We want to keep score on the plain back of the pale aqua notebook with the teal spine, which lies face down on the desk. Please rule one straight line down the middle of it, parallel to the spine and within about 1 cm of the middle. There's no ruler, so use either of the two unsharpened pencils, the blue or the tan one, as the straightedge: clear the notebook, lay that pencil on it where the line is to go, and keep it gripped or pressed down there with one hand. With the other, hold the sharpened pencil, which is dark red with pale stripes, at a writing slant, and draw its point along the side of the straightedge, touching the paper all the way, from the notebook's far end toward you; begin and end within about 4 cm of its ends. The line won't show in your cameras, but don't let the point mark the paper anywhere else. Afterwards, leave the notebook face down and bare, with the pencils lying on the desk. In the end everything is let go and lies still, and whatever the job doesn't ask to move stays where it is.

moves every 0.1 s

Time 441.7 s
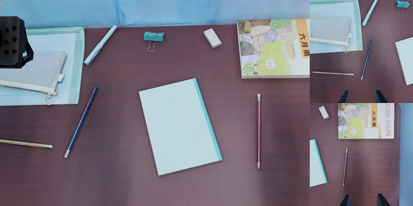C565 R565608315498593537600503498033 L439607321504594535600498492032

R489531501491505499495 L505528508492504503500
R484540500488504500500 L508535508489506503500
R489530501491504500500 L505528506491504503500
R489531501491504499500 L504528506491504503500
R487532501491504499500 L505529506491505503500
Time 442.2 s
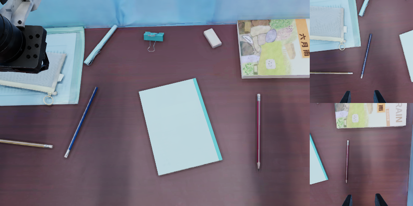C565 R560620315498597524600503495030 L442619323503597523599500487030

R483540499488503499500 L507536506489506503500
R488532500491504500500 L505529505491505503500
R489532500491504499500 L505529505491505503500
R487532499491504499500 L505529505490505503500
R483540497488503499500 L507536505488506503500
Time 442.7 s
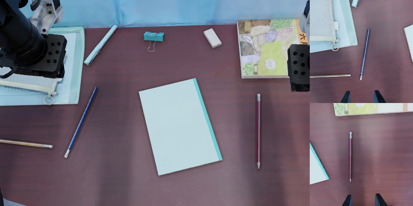C565 R554634314498600510600502493030 L445631325502599510598500481030

R487532497490503500500 L505530503489505503500
R488532498490504500500 L505530502489505503500
R486533498489504500500 L505530502489506503500
R482539496487503500500 L507534502488506503500
R485534494488502500500 L505530500489506502500
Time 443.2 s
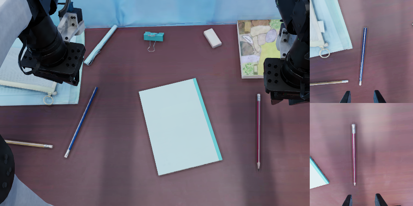C565 R549648314500600494600500490030 L448643327500600496597499475030

R489528494492502501500 L503526499492504502500
R492523495495502501500 L501521497494503502500
R493523495495502501500 L501520496494503502500
R492522495494501501500 L501519496494503502500
R493518495495501502500 L500517497495503502500
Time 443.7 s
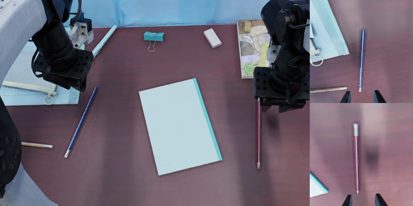C565 R547656314500599490599499488030 L448651328499600491596499472030

R494515495495501502500 L500514496495502502500
R494513494495501501500 L500513496496502501500
R495513493495501501500 L501512495495502501500
R495513492495500501500 L501513494495502501500
R495513492495500501500 L501512495495502501500
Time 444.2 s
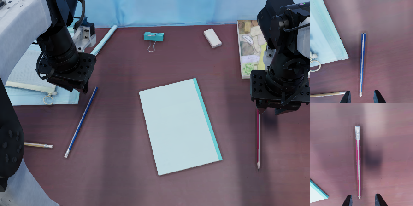C565 R547660315499599488599499487030 L449654328498599490596499472030

R495510492495500501500 L501510494495502501500
R495507492496500501500 L500507494496502501500
R496505492496500501500 L500505493496502501500
R497504492496500501500 L500504493496502501500
R497503491496500501500 L500503493496502501500
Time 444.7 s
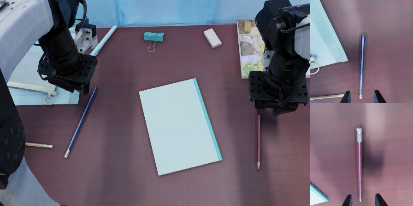C565 R546662315499599488599500487030 L449656329498599490596499471030

R497503491496500501500 L500503493496501501500
R497503492496500500500 L500503493496501501500
R498502494497500500500 L500503493496501501500
R499501495 L500502494497501501500
R501500496 L500500496
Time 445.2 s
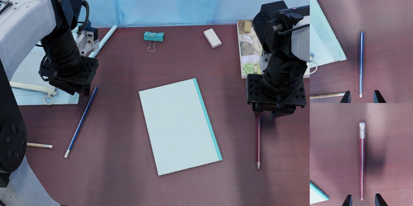C565 R545663313498599485599500488030 L449657327497599487595499470030

R501499497 L499500498
hold
hold
hold
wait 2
R500508497 L502511510
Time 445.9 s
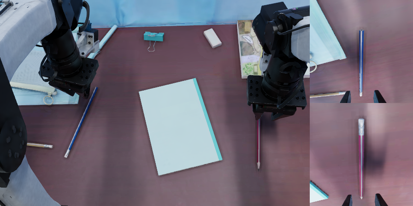C565 R545663312498599484599500487030 L449657327496599486595499469030

R499516494 L505522517
R498518494 L506526522
R496517499 L507523527503501500500
R496515504504499501500 L506515529506501499500
R496514504504500501500 L506511529507500499500
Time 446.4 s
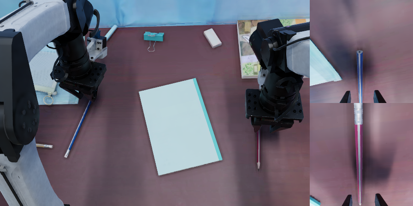C565 R545669308499598481599499488030 L450667330496598481595498468030

R497510505504500501500 L504506522507500499500
R496509505503500501500 L504506519506499499500
R497509505 L504506517505499499500
R497509504 L505507516504499500500
R497510503 L505507516504500500500
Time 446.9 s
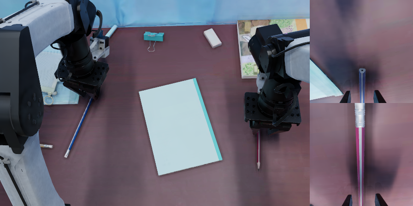C565 R545672307499599483599499487030 L451671333496598482595498467030

R497510503 L505506516505500499500
R497511503 L504505516505499499500
R497511503 L503505516505499499500
R498508503 L503504514504499499500
R498505504 L503501513504499499500
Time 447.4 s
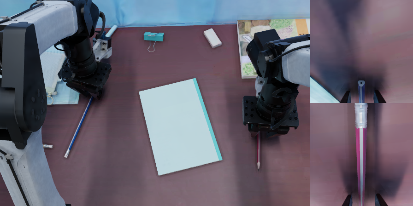C565 R545675307499599483599499487030 L451673334496598483594498467030

R498503504 L503500512504499499500
R498503504 L503500512504499499500
R498503504 L503500512504499499500
R498503503 L502500511504499500500
R499502502 L502500508503499500500
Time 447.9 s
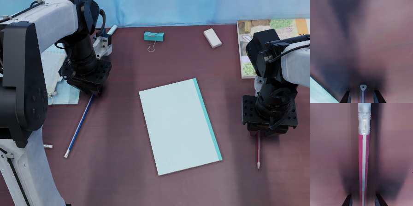C565 R545675308498599484599500487030 L451673336496599485594499467030

L501500504
L501500502
hold
R499501501
R499502501 L500501500
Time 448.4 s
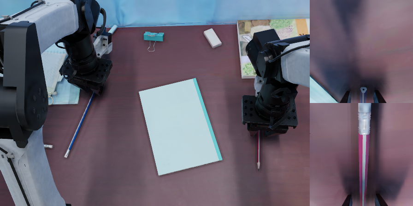C565 R545675308498599484599500487030 L452673337496599486595499468030

R499503501 L500502500
R499504501 L500503500
R499503501 L500503500
R499503500 L500503500
R499503500 L500502499
R499503500 L500503499
R500503500 L500502499
R500503500 L500502499
R499503500 L500502498
R499503500 L500502498
R499503500 L500502498
R500503500 L500502498
R499503500 L500502498
R499503500 L500502498
R499503500 L500502498
R499503500500500500470 L500502498499500500470
R499503500500500500470 L500502498499500500470
R501503499500500500486 L500502498499500500488
R500503500500499500494 L499502498499500500494
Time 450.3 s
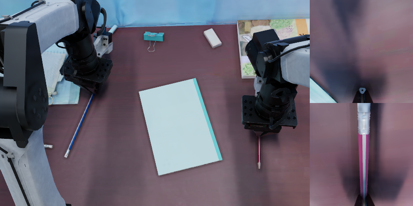C565 R544675308498599484599500487006 L452673337496599487595499468006

R500503500500499500494 L499502498499500500494
R500503500500499500494 L499502498499500500494
R500503500 L500502498
R500503500 L500502498
R500503500 L500502498
R500503500 L499502498
R500496500 L499494498
R500488500 L500487498
R500482500502496501494 L500472499500497500494
R500475502505493502494 L500458499500494500494
R500472503507491503494 L500449500501493500494
R500472504510488504494 L511446501502490500494
R500475503511485504494 L522445498502488499494
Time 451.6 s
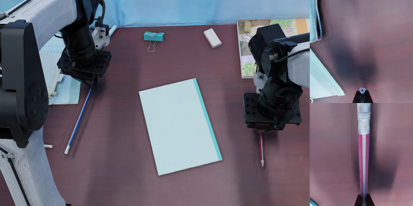C565 R544670308497599490600502495006 L453667338496599485596500473006

R500479501510484504494 L531445497503486499494
R500482500510484504494 L540453496504485499494
R500483502510484504494 L543461495504484498494
R500482503511484504494 L545468496503483498494
R500485504510487504494 L533471498503486498494
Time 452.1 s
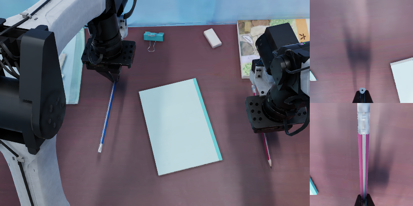C565 R544665307494600498599506512006 L469660338497599486599501486006

R499485504510487504494 L533473500504485498494
R498485504510486504494 L535478499502485499494
R498483504512485505494 L541480498502484499494
R498485505511488504494 L535482499501487499494
R497485505511487504494 L534485497501486498494
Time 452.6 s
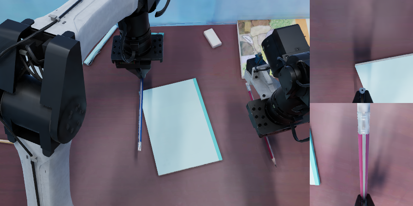C565 R543661306490599506596508528006 L484658338499599488600501498006

R495485505512486504494 L535485498501485499494
R494484504512485505494 L537486499501484499494
R491482504515482506494 L534497499502485498494
R488481504517480507494 L527509498501485498494
R485483503518477508494 L513516499501485498494
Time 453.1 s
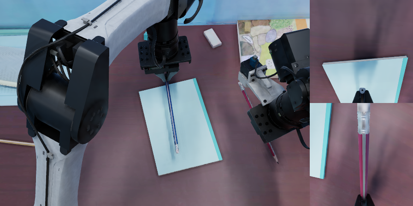C565 R541658306483597516589508546006 L497661337500599489599501513006

R482483503519476508494 L505520501501487499494
R479485504519475508494 L502516502502491499494
R478485504520475508494 L502511505503494498494
R477485504520475508494 L502505506504496498494
R477484505521475509494 L502503505503497498494
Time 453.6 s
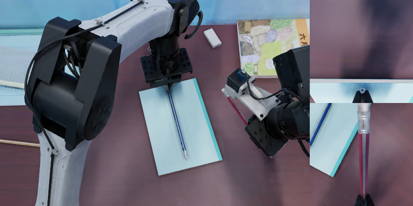C565 R535656304470592526572504569006 L497671336501599488598501521006

R476484505521474509494 L502501504502498498494
R476483505521474509494 L501501505503498499494
R475482504522474509494 L500502505503498499494
R475481504522474509494 L500503505503498499494
R475481503522474510494 L500503505503498499494
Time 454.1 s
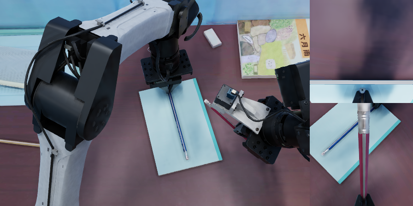C565 R528654303455584531550495587006 L497672336502599488598501521006

R475481503522474510494 L500503505502498499494
R475481503522474510494 L500503505
R475480502523474510494 L501503505
R475479502523474510494 L501503505
R475479501523474511494 L501503505
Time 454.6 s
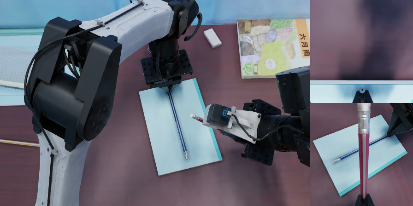C565 R522652302440574531525481595006 L497672336502599488598501521006

R475479501523474511494 L501503505
R475479500523474511494 L500503505
R475480499523474510494 L501503505
R475481498522473510494 L501503505
R476482497522473510494 L501503505
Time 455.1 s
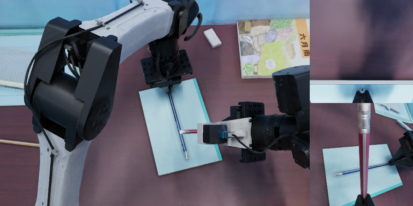C565 R514650301426562524500463593006 L497672336502599488598501521006

R476482497522474511494 L501503505
R476483496522474511494 L501503505
R476485496522474511494 L501503505
R481491497519479509494 L501503505
R485494498516485508494 L500503505
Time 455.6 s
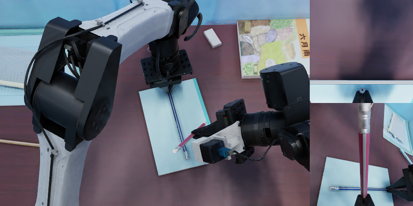C565 R507650299416553513479447582006 L497672336502599488598501521006

R488495499513489507494 L501503505
R491495500510492506494 L501503505
R493496502508495505494 L501503505
R495497502506496505494 L501503505
R496499501505497505494 L501503505
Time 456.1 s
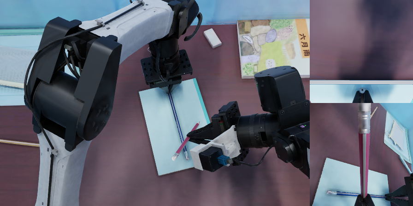C565 R506652299415551511475442578006 L497672336502599488598501521006

R496498501505497504494 L501503505
R496494502505498504494 L501503505
R496491503505498504494 L501503505
R497491502504498504494 L500503505
R497492501503498503494 L501503505
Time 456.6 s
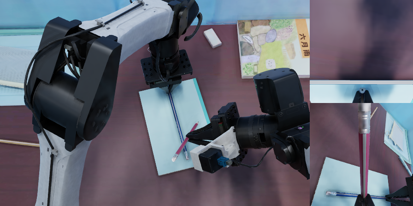C565 R505653299414550511475440576006 L497672336502599488598501521006

R497492500503498503494 L501503505
R498493500503498503494 L500503505
R498494501503499502494 L500503505
R499495501 L501503505
R500497501 L501503504
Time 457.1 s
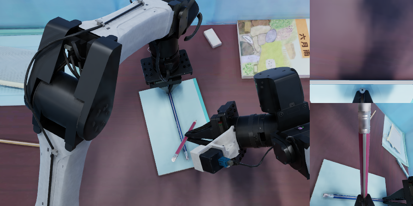C565 R505652299413548511476438575006 L497672336502599488598501521006

R500498500 L500503505
L501503505
L500503505
L500503505
L501503505
L501503505
L501503505
L501503505
R490498511501502501494 L501503505
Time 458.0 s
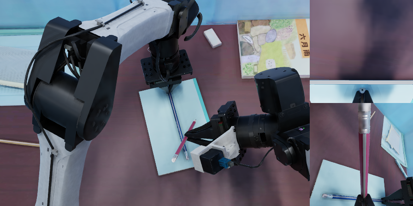C565 R504651299412547511476437574006 L497672336502599488598501521006

R479496522502504501494 L500503505
R479497524502504501494 L501503505
R477497529502505500494 L501503505
R476496531503505500494 L500503505
R472499529502504500494 L500503505
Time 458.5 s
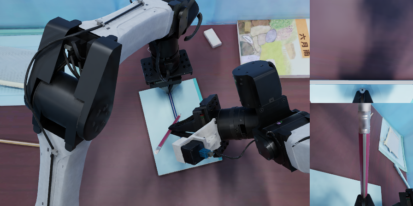C565 R496652304412546510475438574006 L497672336502599488598501521006

R473502527502503500494 L501503505
R477502525502503500494 L501503505
R479502523502503500494 L500503505
R485502522502503500494 L501503505
R490505522502502500494 L501503505
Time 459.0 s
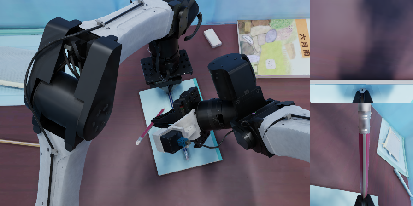C565 R488654308412546508474438574006 L497672336502599488598501521006

R495507522502502499494 L500503505
R498508522502502499494 L501503505
R500507521502502499494 L501503505
R502506520502502500494 L501503505
R503505519503502500494 L501503505
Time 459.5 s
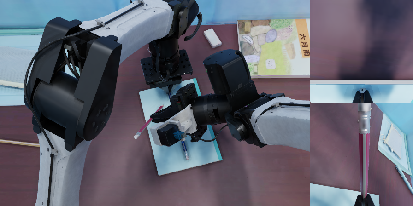C565 R487658312413548508474439575006 L497672336502599488598501521006

R504505517 L501503505
R503503514 L501503505
R503503514 L500503505
R502502513 L501503505
R502502512 L501503505
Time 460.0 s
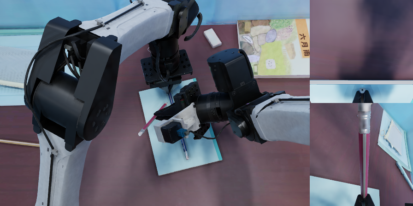C565 R489660314413548509474438574006 L497672336502599488598501521006

R502504510 L501503505
R503506509 L500503505
R505507505 L501503505
R506509502 L501503505
R507509496499502500494 L501503505
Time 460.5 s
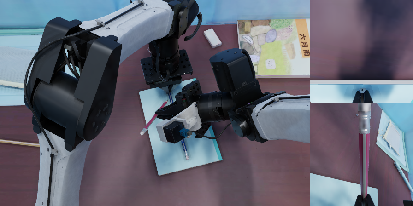C565 R490661315412546510475436572006 L497672336502599488598501521006

R508508491 L500503505
R509508487497502499494 L500503505
R509508484496502498494 L501503505
R509507484495502498494 L501503505
R509508485495503498494 L500503505
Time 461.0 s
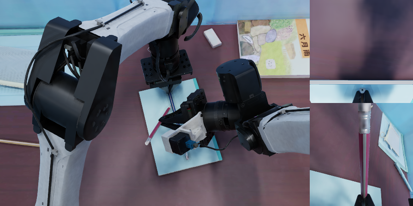C565 R492661310411545511476434571006 L497672336502599488598501521006

R508508485495503498494 L501503505
R507508484495503497494 L500503505
R507508485495503497494 L500503505
R507508485495503497494 L501503505
R507509486495503497494 L500503505
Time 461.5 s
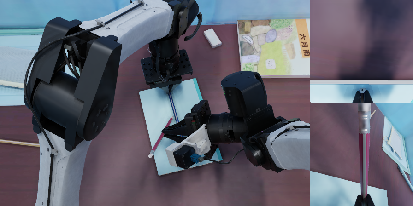C565 R493661304411544511476434571006 L497672336502599488598501521006

R507509486496503496494 L500503505
R507509486496504496494 L500503505
R508509485496504496494 L500503505
R508509486496504496494 L500503505
R508509487496504496494 L500503505
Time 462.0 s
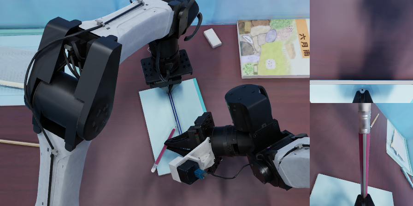C565 R494661297411544510476434571006 L497672336502599488598501521006

R508509487496504496494 L500503505
R508510487495504496494 L500503505
R508510487495504496494 L500503505
R508510487495504496494 L501503505
R508510486495504496494 L500503505
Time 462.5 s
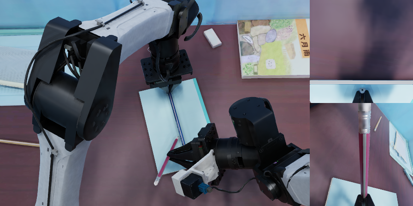C565 R495661291411544510476434572006 L497672336502599488598501521006

R509511486495504496494 L500503505
R509511486495504496494 L500503505
R509511486495504495494 L501503505
R509512486495504495494 L500503505
R509512486494505495494 L500503505
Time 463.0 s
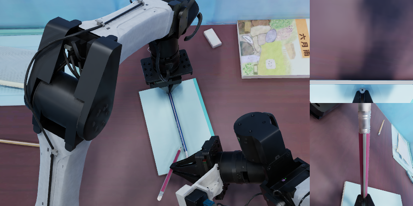C565 R497661285411544510476434571006 L497672336502599488598501521006

R509513486494505495494 L500503505
R510514485493505494494 L500503505
R509512488493505493494 L500503505
R508511492492505493494 L500503504
R505506494492505493494 L500503505
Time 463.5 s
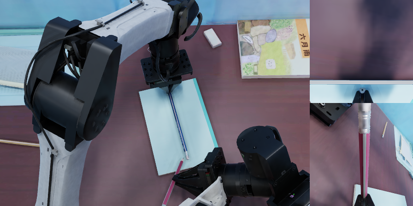C565 R498660280411545509475436573006 L497672336502599488598501521006

R502502496493504493494 L500503505
R500495497495503494494 L500503505
R499489501497502496494 L500503505
R497484510499503498494 L500501505
R496485515500504498494 L500499505
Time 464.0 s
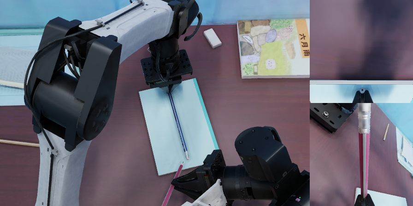C565 R497657277412547507473438574006 L497672336502599488598501521006

R496487518500504499494 L500497505
R496489517501504499494 L500496505
R497491516501503499494 L500496505
R497491514 L500495505
R498493513 L500492505
